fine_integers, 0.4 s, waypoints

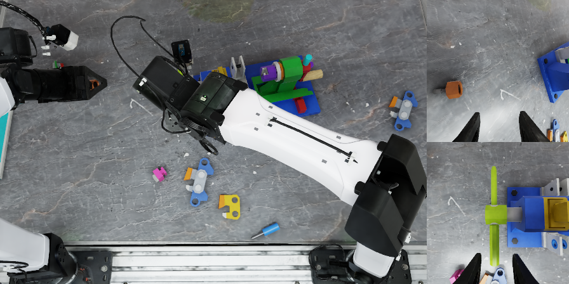R 306 42 149, 50 10 -86, 21 -98 1, 36. L 380 255 91, 40 -54 -74, -18 -84 51, 45. Camera 3 6 815, 32 -1 -95, -1 -100 1
30649,4207,14888,-29692,-3164,-8079,3596,38011,25536,9134,25001,-771,5929,4492

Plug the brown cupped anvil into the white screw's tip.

30649,4207,14888,-29692,-3164,-8079,3616,39113,26531,8415,25458,5016,3049,4510
